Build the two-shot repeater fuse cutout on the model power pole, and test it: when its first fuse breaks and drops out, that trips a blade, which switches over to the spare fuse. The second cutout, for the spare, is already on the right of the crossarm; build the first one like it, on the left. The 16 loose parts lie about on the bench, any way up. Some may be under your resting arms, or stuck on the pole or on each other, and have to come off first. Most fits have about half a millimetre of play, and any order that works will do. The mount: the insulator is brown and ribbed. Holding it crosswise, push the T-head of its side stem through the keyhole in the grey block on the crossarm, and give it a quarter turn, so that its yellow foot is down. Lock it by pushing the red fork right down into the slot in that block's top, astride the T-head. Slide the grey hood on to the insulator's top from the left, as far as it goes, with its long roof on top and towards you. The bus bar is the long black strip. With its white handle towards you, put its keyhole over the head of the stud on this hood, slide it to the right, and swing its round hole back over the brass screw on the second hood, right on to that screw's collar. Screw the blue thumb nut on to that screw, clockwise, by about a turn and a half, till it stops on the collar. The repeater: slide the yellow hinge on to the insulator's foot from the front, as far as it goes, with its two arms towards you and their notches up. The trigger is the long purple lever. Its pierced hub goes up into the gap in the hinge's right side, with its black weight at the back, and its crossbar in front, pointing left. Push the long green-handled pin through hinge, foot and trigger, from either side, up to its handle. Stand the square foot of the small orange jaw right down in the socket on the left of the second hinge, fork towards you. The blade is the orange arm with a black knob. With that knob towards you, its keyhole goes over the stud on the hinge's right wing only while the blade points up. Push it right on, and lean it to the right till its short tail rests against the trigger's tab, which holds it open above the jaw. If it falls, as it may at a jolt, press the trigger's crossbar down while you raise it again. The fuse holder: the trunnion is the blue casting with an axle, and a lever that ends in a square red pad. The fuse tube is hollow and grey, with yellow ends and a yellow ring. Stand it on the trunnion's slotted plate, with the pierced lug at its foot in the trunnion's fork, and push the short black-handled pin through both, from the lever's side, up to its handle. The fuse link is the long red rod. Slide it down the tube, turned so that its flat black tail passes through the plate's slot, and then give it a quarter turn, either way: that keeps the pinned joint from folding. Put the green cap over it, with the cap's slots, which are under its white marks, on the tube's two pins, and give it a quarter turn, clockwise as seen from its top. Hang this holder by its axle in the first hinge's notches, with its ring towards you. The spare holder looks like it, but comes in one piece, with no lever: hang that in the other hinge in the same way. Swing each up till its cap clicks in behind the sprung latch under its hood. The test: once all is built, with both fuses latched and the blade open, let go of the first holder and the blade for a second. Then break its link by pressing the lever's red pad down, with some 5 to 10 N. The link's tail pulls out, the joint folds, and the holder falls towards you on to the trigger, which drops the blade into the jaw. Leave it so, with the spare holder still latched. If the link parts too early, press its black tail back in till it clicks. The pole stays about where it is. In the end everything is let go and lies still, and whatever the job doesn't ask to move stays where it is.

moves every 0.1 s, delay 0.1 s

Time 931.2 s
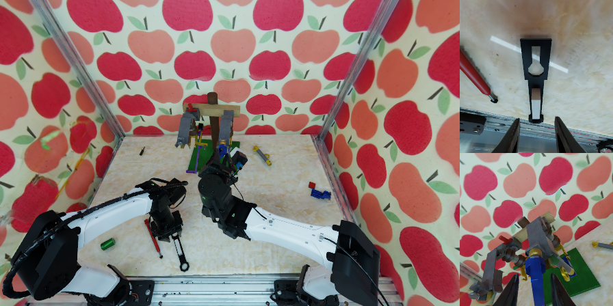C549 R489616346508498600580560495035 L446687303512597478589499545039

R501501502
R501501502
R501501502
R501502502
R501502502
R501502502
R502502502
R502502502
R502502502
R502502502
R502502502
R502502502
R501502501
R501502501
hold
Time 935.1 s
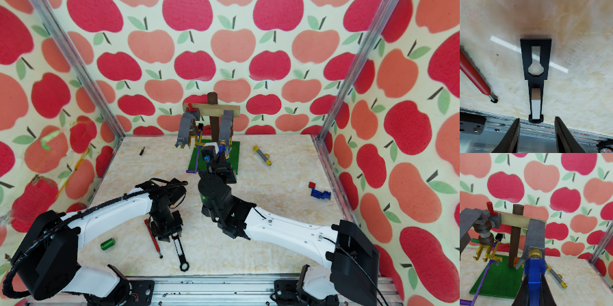C549 R490617346506499600593463494010 L446687303512597478589499545039

R500501498492501420491
R500501497492501420491
R501501498492501420491
R500501498492501419491
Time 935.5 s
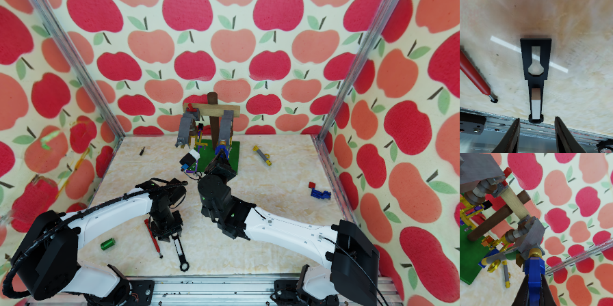C549 R490617346506500600541409498010 L446687303512597478589499545039

R501501498492501419491
R501501498492501419491
R501501499495501441491
R501500499497500463491
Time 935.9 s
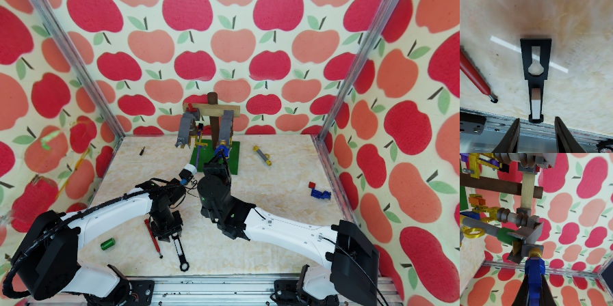C549 R490617346506502600477403503010 L446687303512597478589499545039

R501500499498500481491
R501500499499500491491
R501500499500500495491
R501500499500500497491
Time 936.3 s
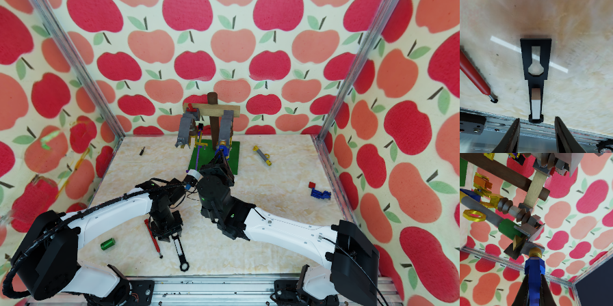C549 R490617346507502600456410505010 L446687303512597478589499545039

hold
hold
hold
R501500500500500500540
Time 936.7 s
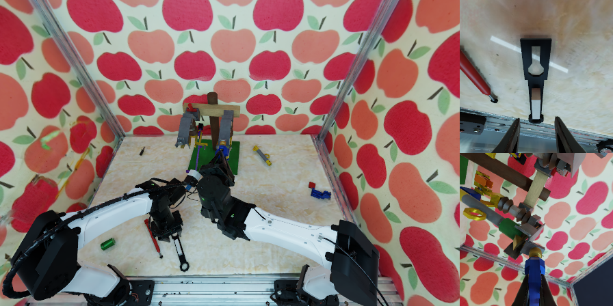C549 R491617346507502600454411505010 L446687303512597478589499545039

R501500500500500500540
R501500500500500500535
R501500499500500500508
hold
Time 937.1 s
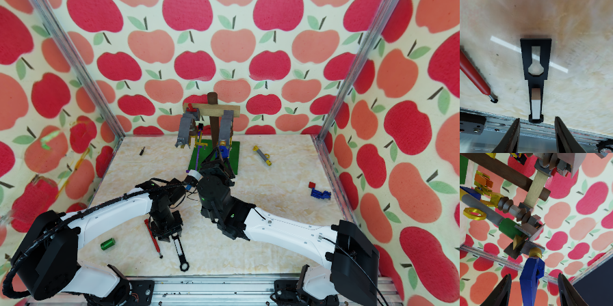C549 R491617346507502600454411505055 L446687303512597478589499545039

hold
hold
hold
hold
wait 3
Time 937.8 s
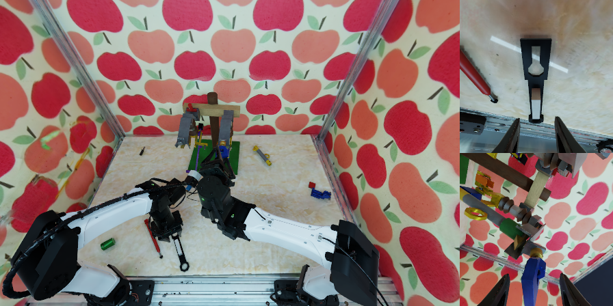C549 R491617346507502600454411505055 L446687303512597478589499545039

hold
R500499500503500523500
R500499500505500545500
R500498500507500565500
R500497500508500575500
R500497500508500580500
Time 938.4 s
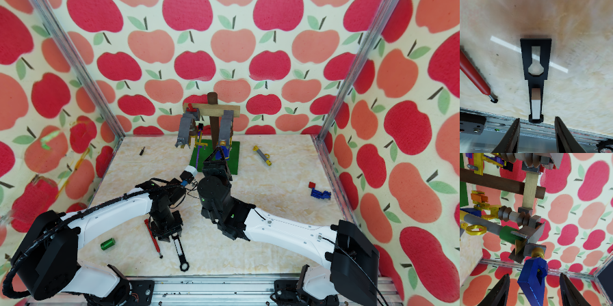C549 R490618346506501600497400502055 L446687303512597478589499545039

R500497500508500583500
R500497500508500584500
R501497500508500585500
R501497500508500585500
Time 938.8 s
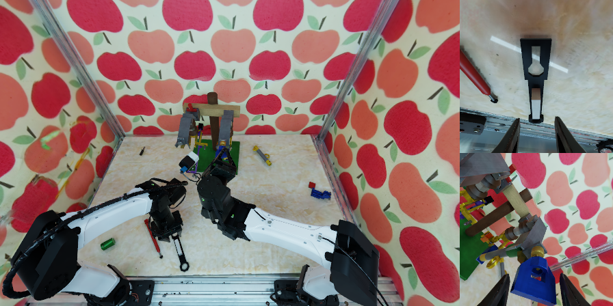C549 R490618346506500600560420497055 L446687303512597478589499545039

R501497500508500585500
R501497500508500584500
R501497500508500584500
R501497500508500584500
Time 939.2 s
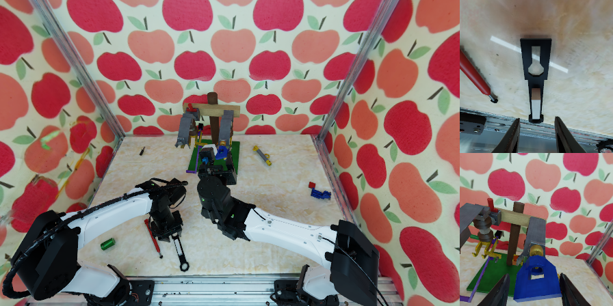C549 R489618346507499600600496493055 L446687303512597478589499545039

R501497500508500584500
R501497500508500583500
R501497500508500583500
R501498500506500561500
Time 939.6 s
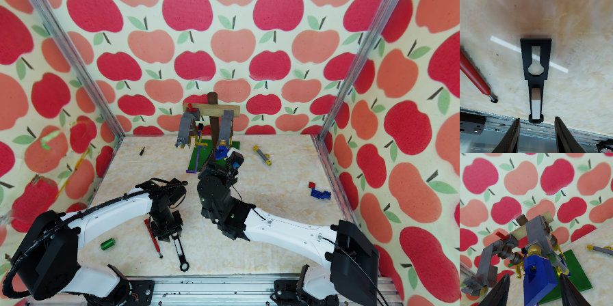C549 R489617346508498600573568495055 L446687303512597478589499545039

R501498500504500539500
R500498500502500520500
R500498500502500511500
R500498500501500506500
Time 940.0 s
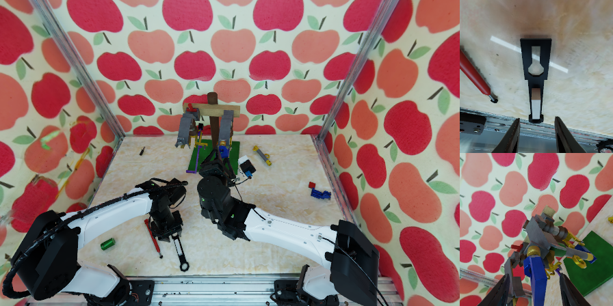C549 R489617346509498600549587497055 L446687303512597478589499545039

R500498500501500503500
hold
hold
hold
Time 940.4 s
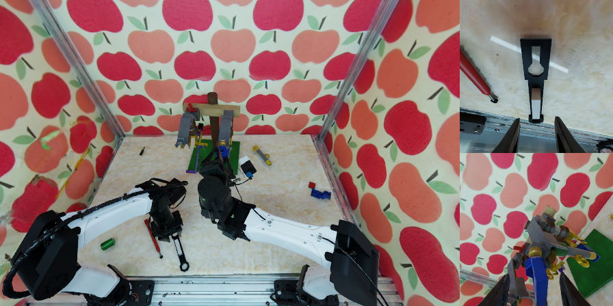C549 R489616346509498600547588498055 L446687303512597478589499545039

hold
R500500500500500500460
R500500500500500500460
R500501500500500500463
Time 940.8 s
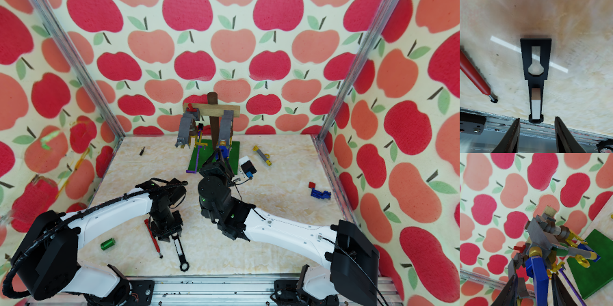C549 R489616346509498600546589498016 L446687303512597478589499545039

R500500500500500500484
R500500500500500500491
R500500500500500500491
R500500500500500500491
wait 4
R500500497
R500500495
R500500495498500479491
